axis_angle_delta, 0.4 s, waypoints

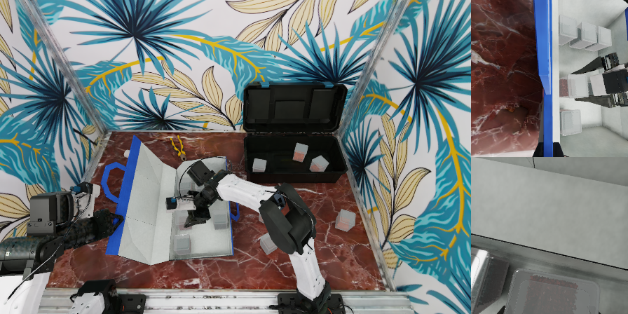R 256 98 80, -19 61 -77, 96 29 -1, 53. L 177 248 245, 60 -34 -73, 7 -88 47, 5. Camera -111 -66 884, 62 -1 -78, 0 -100 1

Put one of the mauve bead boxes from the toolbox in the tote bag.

right position: 0.2 0.4 -1.6; rotation: -0.60 0.25 -0.76 0.9; gripper: 4.7
left position: 0.0 0.0 0.0; rotation: 0.11 0.13 -0.99 0.7; gripper: 0.0
